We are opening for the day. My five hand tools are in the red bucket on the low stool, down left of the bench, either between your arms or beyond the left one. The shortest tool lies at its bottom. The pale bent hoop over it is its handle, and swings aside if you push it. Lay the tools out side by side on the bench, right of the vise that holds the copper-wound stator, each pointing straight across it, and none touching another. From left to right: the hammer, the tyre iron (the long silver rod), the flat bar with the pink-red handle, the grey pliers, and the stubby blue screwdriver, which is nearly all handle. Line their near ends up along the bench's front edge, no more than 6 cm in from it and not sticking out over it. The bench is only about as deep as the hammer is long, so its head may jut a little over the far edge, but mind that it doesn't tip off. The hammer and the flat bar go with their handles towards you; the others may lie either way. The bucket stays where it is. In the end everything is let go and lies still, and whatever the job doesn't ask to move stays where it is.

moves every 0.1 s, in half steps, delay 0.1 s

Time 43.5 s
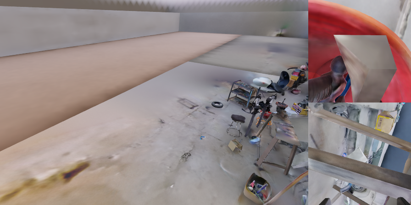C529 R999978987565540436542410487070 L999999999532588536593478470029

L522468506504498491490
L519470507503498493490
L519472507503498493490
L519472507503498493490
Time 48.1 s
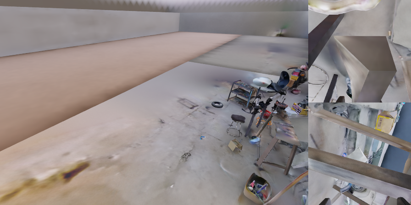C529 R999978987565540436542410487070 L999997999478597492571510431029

L330478444513524544490
L332480453512524541490
L335480460511522538490
L343482463510522536490
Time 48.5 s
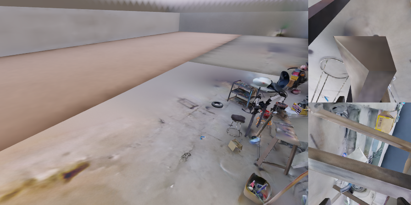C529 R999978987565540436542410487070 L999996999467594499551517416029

L346484465511522532490
L353484474510520529490
L359484480511518527490
L378484482511514523490
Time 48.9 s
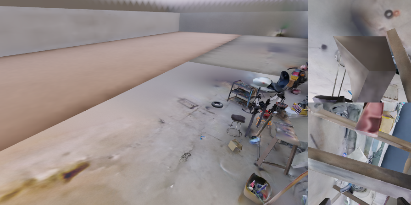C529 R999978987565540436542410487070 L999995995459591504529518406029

L393486483510512520490
L410486493512508517490
L427488505516506514490
L452490517517500510490
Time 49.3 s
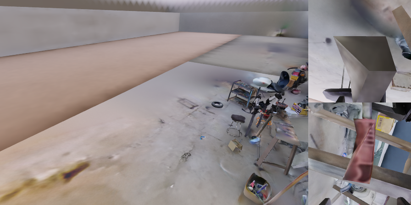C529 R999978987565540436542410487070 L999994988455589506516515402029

L474492523518498509490
L489494528519496507490
L493496530517496506490
L493496530517498506490
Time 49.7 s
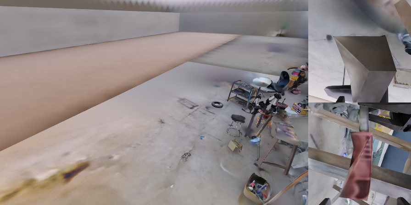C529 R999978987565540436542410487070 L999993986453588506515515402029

L492496531517498506490
L494496531518498504490
L497498530516500503490
L499498530515500501490
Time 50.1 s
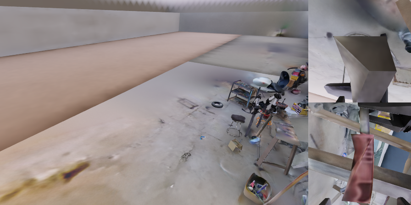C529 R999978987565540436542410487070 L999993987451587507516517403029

L501500527513500500490
L501502521510500498490
L502502514507500499490
L503502508
